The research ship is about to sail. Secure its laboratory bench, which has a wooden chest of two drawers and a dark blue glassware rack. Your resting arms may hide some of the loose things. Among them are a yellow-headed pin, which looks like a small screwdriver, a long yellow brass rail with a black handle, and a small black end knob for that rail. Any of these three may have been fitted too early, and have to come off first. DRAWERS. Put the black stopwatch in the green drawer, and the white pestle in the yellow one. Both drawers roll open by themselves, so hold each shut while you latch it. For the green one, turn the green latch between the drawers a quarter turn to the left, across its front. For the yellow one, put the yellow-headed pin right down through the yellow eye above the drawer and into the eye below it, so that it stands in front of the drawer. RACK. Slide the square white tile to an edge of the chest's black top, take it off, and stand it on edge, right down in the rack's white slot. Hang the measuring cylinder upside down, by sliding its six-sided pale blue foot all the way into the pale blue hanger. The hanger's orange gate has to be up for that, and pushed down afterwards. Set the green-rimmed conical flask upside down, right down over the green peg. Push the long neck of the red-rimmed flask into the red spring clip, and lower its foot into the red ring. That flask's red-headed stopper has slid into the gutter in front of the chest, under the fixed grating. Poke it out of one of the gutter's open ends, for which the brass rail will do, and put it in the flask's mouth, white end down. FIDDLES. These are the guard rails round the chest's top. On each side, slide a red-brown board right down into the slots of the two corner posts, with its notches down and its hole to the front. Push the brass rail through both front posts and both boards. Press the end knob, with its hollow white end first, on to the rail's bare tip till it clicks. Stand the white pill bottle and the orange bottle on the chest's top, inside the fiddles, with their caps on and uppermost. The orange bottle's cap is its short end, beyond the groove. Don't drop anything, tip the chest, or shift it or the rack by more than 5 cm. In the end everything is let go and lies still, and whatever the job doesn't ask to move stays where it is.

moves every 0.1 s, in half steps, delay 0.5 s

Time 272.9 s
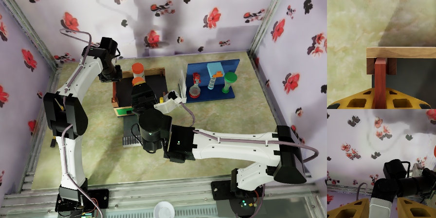C559 R480617342478499598515599505024 L436682400495593536599499514007

L499536503491500499494
L499534503492500501494
L499530503494500500494
L499518503
L499504503
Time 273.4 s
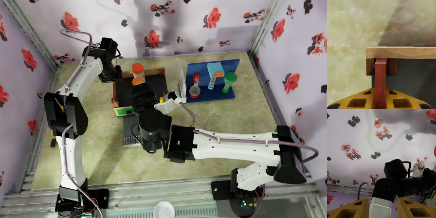C559 R480617342478499598515599505024 L436682400495593536599500514007

hold
L503486507506502498494
L507468512510502498494
L506470509510502498514
